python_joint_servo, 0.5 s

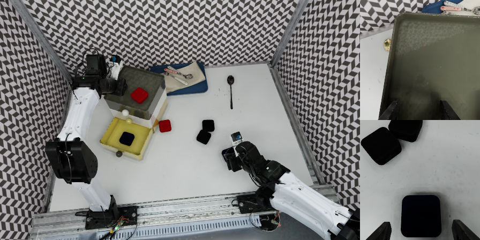R joints 35 37 17 -30 13 14, 196 -214 62, 63 17 -76, 27 -96 0, 68. L joints -6 105 102 -48 9 12, 484 239 221, 59 -21 -78, -35 -94 -1, 43. Camera -116 29 942, 49 -3 -87, -9 -100 -2
right.servo_j([0.603, 0.642, 0.297, -0.525, 0.219, 0.250])
right.gripper.move(0.068)
left.servo_j([-0.097, 1.826, 1.774, -0.844, 0.156, 0.218])
left.gripper.move(0.043)

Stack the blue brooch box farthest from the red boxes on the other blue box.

right.servo_j([0.602, 0.632, 0.279, -0.523, 0.216, 0.250])
left.servo_j([-0.097, 1.863, 1.756, -0.881, 0.149, 0.223])
left.gripper.move(0.044)
